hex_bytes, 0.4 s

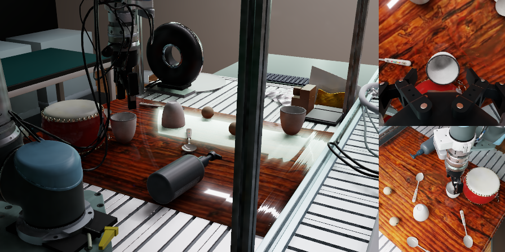R -178 400 1188, 0 100 0, 44 0 -90, 89. Camera 507, 0 37 93, 100 0 0

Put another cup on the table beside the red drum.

EC884F75E80A804996000
